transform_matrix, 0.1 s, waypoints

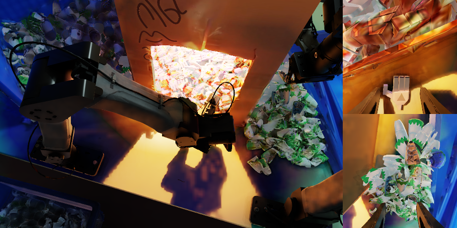R 329 -247 160, 12 8 -99, 39 -92 -3, 44. L 165 -32 25, 41 -10 -91, -25 -97 0, 56. Camera -113 -30 717, 41 12 -90, 27 -96 0
right matrix: 0.912 0.393 0.115 0.329 0.385 -0.919 0.085 -0.247 0.139 -0.033 -0.990 0.160; gripper: 0.044
left matrix: 0.877 -0.249 0.411 0.165 -0.226 -0.968 -0.105 -0.032 0.424 -0.001 -0.906 0.025; gripper: 0.056

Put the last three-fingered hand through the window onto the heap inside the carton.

right matrix: 0.911 0.393 0.127 0.329 0.385 -0.919 0.085 -0.247 0.151 -0.028 -0.988 0.161
left matrix: 0.881 -0.248 0.404 0.162 -0.233 -0.969 -0.087 -0.025 0.412 -0.018 -0.911 0.016; gripper: 0.039
